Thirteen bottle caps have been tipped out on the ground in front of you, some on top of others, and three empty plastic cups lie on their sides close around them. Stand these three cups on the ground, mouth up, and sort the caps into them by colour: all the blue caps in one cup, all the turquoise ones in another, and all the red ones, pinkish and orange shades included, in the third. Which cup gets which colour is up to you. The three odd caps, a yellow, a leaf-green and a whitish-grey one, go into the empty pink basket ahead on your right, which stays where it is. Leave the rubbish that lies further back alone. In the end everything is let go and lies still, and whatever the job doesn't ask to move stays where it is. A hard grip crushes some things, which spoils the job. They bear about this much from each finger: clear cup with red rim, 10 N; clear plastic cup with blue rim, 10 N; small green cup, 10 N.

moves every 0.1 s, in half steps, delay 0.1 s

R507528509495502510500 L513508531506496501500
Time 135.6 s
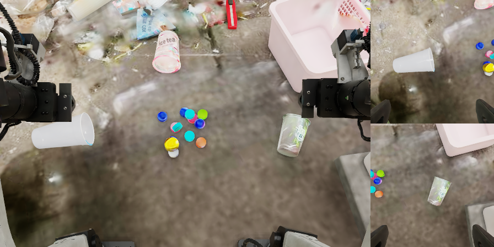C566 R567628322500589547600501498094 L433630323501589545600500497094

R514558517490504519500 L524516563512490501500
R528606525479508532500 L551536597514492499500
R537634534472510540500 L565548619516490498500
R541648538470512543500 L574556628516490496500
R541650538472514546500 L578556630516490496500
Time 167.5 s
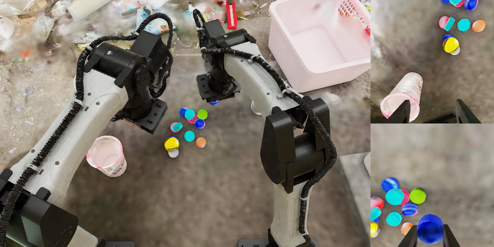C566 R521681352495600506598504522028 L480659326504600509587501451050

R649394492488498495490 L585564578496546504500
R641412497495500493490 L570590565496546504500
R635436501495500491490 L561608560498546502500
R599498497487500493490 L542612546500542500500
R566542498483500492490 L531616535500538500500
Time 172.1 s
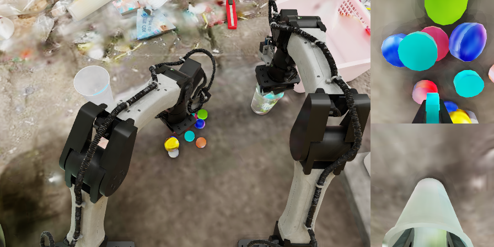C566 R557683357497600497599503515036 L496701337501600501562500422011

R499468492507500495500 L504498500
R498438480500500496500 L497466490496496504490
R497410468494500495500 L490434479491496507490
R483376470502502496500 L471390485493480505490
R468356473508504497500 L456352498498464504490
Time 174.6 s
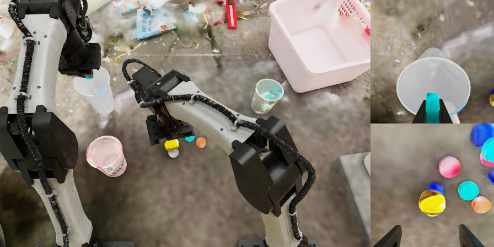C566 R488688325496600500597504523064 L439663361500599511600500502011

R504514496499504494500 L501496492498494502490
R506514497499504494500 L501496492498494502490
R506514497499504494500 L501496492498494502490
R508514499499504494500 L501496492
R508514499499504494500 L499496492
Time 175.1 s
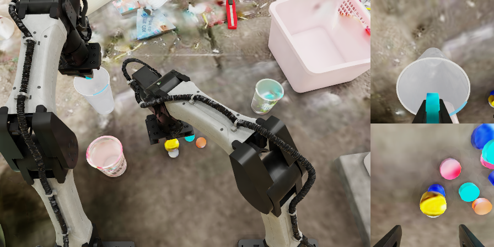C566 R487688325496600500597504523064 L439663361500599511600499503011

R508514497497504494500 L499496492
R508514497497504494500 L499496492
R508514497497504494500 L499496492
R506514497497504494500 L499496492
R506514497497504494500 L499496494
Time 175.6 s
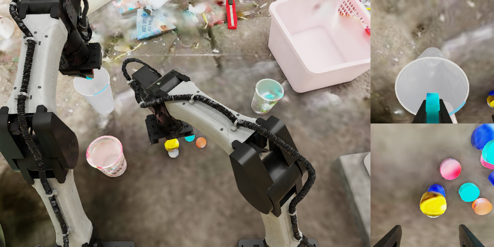C566 R487688325496600500597504523064 L439663360500599510600499505011

R506512497499502494500 L498496496
R506508497 L498496498
R506506497 L498496498
R508506499 L498496500
R508506499 L498496500
R508506499 L496496500
R508506499 L496496500
R506506497 L498496500
R506506497 L496496500
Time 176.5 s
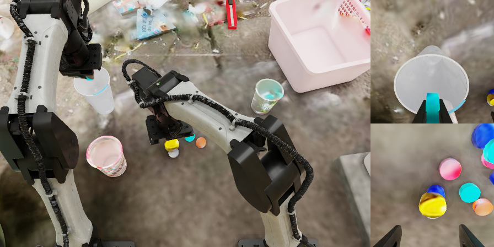C566 R488689325497600500597503522064 L439663360500600509600499504011

R506506497 L496496500
R506506497 L496496500
R504506496 L496496500
R504504498 L496496500
R504504498 L498496500
R504504498 L498496500
R500524504500510500500 L497516512504500500490
R495542508502520502500 L496536522508500501490
R495558506502526502500 L496552524508500501490
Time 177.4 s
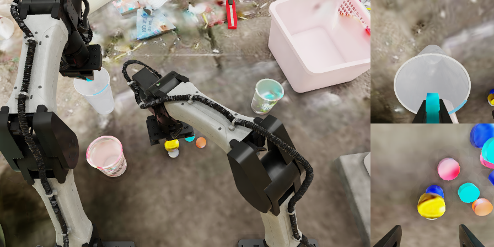C566 R488691325497600500598503519064 L439666358500600505600500505011

R496564504500526500500 L495548532514500499490
R496552504500524500500 L495530536516500500490
R495540506500522500500 L495518532518500500490
R498524504502516500500 L495500530518500500490
R500514502500508500500 L496494524514500499490
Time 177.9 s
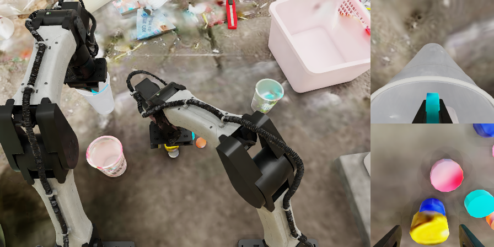C566 R488700325498600499600502506064 L439677358500600502600500505011

R502508500500504500467 L496480526516500500514
R502506500500502498467 L496480524516500500509
R500504498500502498483 L496480524516500500506
R500504498500502498492 L496480524516500500500
R502504500500502498492 L496480524514500499500
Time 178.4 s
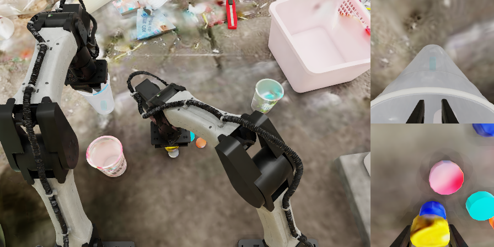C566 R488701325498600499600502504040 L439678358500600503600500505019

R502504500500502498492 L496480522514500499500
R502504500 L496480522514500499500
R511472493496500496490 L495446510510500499500
R519440486495500491490 L496414496506500499500
R538400506503500492490 L502364496518490498500
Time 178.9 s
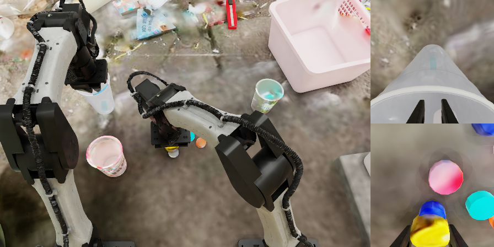C566 R489700325499600498600501504040 L439676358500600503600500505019

R551364531515500495490 L509338495530482497500
R585360562526502498490 L560392486519462492506
R614368585532504499490 L610442480509446487506
R634386591532504497490 L652500482500440484510
R636404587531502495490 L662534487498438484507
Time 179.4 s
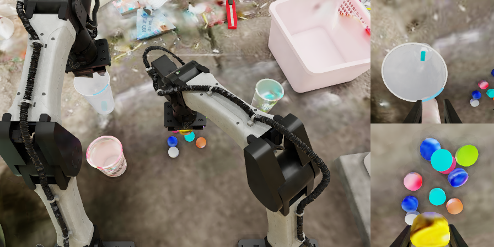C566 R501684334500600507600500499040 L449658358501599513598496520026

R633410581531500495490 L652552486500432484510
R629406583531498495490 L647554496506430482507
R626400586535498495490 L650552504512430481511
R624394592537498495490 L656548509516432479508
R624392592539498496490 L649554514516438479510
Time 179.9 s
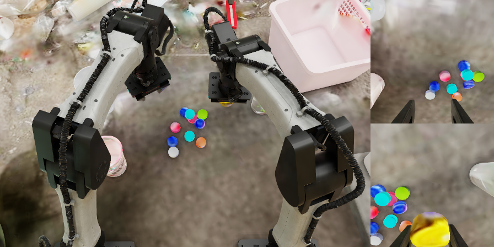C566 R529674350505598519600497491040 L480670349502600506586495550042

R624388594541500496490 L643564518514444479506
R623390596541500496490 L600584528510452483507
R623394596541500496490 L563600532505462486500
R621404598537500495490 L531590531505474492500
R617420599533500495490 L515570530505486494500
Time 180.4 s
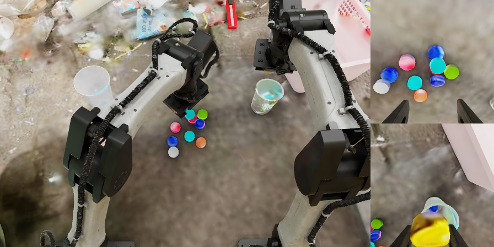C566 R556657366509592537598497483040 L501683347506599510570489570053

R616432607532498497490 L511542527507492495500
R616432607534498497490 L508524525504496496500
R622444612543498496490 L508518521504498496500
R624456612549500493490 L508516521
R616494609547500492490 L508516519
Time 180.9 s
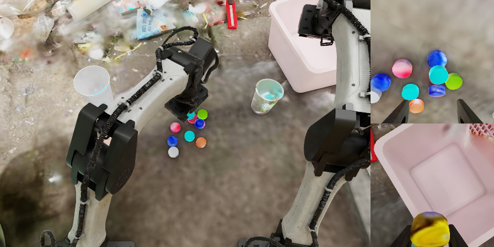C566 R587649387517583554596497474040 L501688347506599510568488573053

R611516617547502492490 L506514521
R582542612541500494490 L506514521
R557564602535500495490 L506514521
R528572583526498496490 L508514519
R513568570524496498490 L508514519
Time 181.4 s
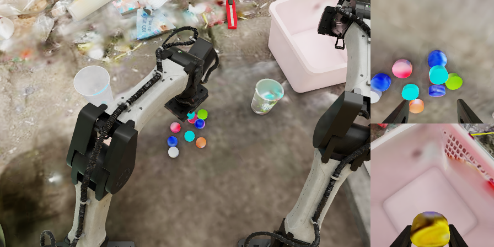C566 R603662400522575562595499468040 L501688347506599510568488573053

R507546555520496500490 L506512517
R504528547516494500490 L506508517
R502502540516494500490 L507508515
R501488532516494500490 L507508513
R499476530516496500490 L505508515
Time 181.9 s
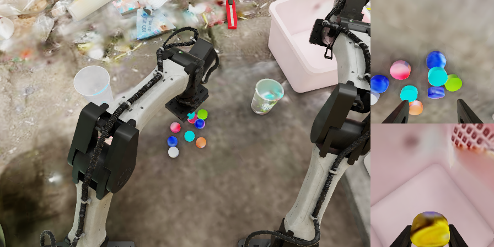C566 R604676404522575562595499468040 L501689348506599510568488573053

R499472528516496500490 L505508515
R500474526516496500490 L505508513
R500474526516496500490 L505508513
R500476526514496499490 L505508513
R498476524514496501490 L505508513
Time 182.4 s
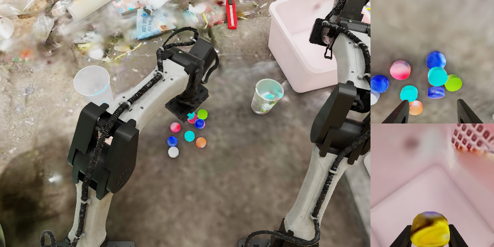C566 R605675405522574563595499468040 L501689348506599510568488573053

R498476524514496501490 L505508513
R498478524514496501490 L505508511
R498476524514496501490 L503504508
R498478524514496501490 L501502508
R498476524514496501490 L501500506
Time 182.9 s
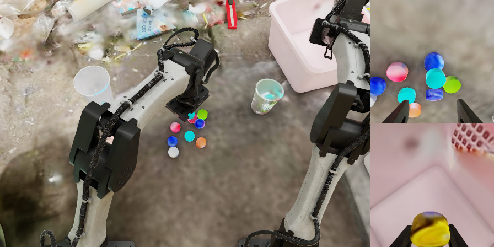C566 R605675405522574563595499468040 L502690349507599511568488573053

R498478524514496501490 L501500506
R498476524514496501490 L501500506
R498476524514496501490 L501500506
R498476524514496501490 L501500506
R498476524514496501490 L501500506
R498476524514496501490 L501500506
R498478522512496501490 L501500506
R500482518510496499490 L502498504
R501486512508498499490 L500496504
R501488510 L500496504
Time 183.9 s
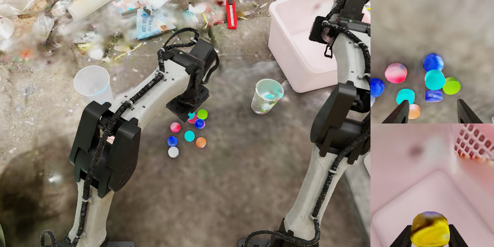C566 R604674407521572566595501469040 L502691349507599511567488573053

R501492506 L500496502
R502494504 L500496502
R502494504 L502496502
R502494504 L500496502
R502494502 L500496502
R506520517 L503514510502500496500
R509546531506500499490 L504534520504500496500
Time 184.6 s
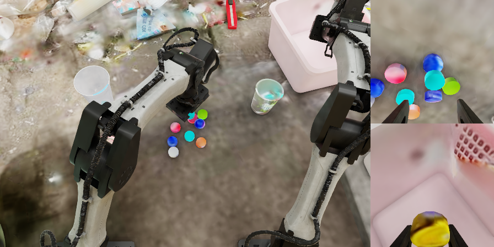C566 R604673408521571567595501469040 L502691349507599511567487573053

R513570537504500498490 L502550518
R511582535500500500490 L497564512
R511560533 L496558502
R511530535 L498544500498500500500
R509494529508500497490 L500524498
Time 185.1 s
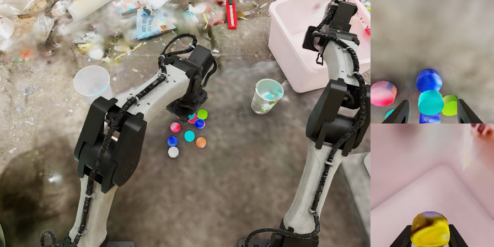C566 R605690412520573565595501469040 L502699352507599512566486574053

R506478521508500497490 L498514496
R503476512506500499514 L497510494498502500467
R503484508504500498512 L497508492496502502467
R501490506504500498508 L497506492496502502483
R502496504 L497506494498502502492
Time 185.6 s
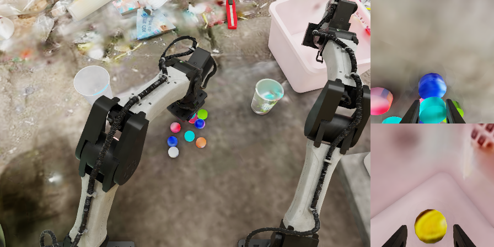C566 R606689415521571567595501469051 L502701352508599513566485573029

R502496504 L499506494498502500492
R502496502 L499506494498502500492
R496472484498500500500 L486474477491502505490
R489446465496500502500 L476442462485504509490
R480406436492500503500 L466390455485508511490
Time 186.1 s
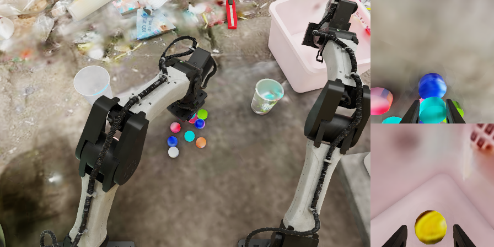C566 R606690414521572567595501469051 L501701351507599511566487574029

R474356413489502505500 L460342454485514511490
R471304403489508507500 L453308465491518507490
R467284398487516509500 L444288473495522506490
R438320396483520512500 L429292481508524501490
R408364391477524514500 L417306484516526500490
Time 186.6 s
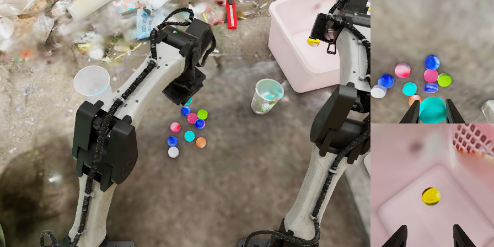C566 R603667403519576562594504466051 L498676354506599511570488570029

R369422379468524515500 L381352481516528504490
R347446379466524515500 L359378487516530505490
R343454375468526515500 L336416491509528511490
R356456370469528513500 L330446492501530514490
R366460369471530511500 L334468494500530516490
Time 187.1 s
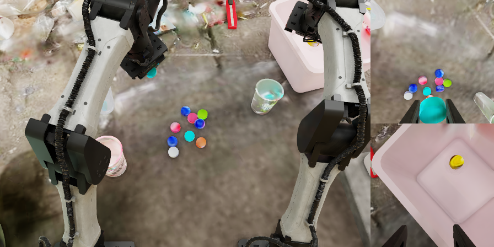C566 R575654389515585550590510457051 L473653359506597522575481563029

R372462369475530512500 L341474499505530515490
R372458371477530512500 L356480496505528513490
R370454369481530512500 L368486494503526512490
R371464373481528514500 L419512490493522507490
R373468379483526514500 L463540488485520505490
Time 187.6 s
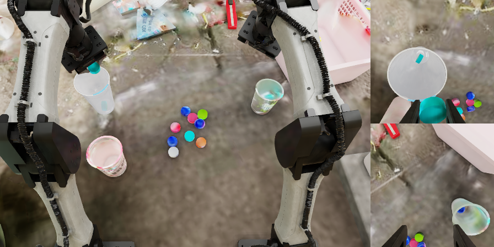C566 R543651373508593536583513446051 L440654362500598520580488559029

R388506393477524514500 L495552487480516502490
R399542404467524513500 L509560489478514500490
R421588422465522513500 L509542491484510498490
R436626436461520512500 L509520489490508499490
R453656445461518510500 L509504489496508500490
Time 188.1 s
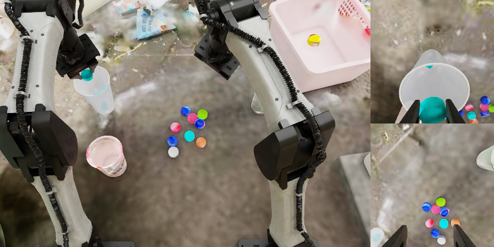C566 R518658360501597523576514436051 L436662362499599511582494557029

R455646462469514511500 L509500491496508500490
R469628471477512508504 L509500491498508500490
R480612476479508506500 L509500491498508500490
R492586473484504500500 L509500491498508500490
R503564470486502497500 L509500491496508500490
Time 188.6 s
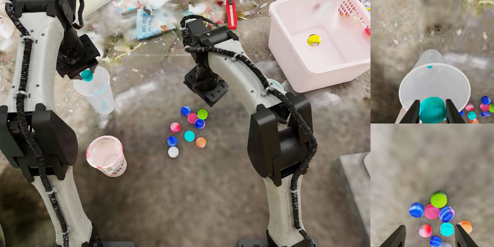C566 R512685355496600506570507428055 L436663362500599511582494557029

R507538471488500495500 L509500491496508500490
R509522473488500495500 L509498493498506500490
R508514475488498495500 L509498493498506500490
R509512471489498493500 L509498493498506500490
R511512471489498493500 L509498493498506500490
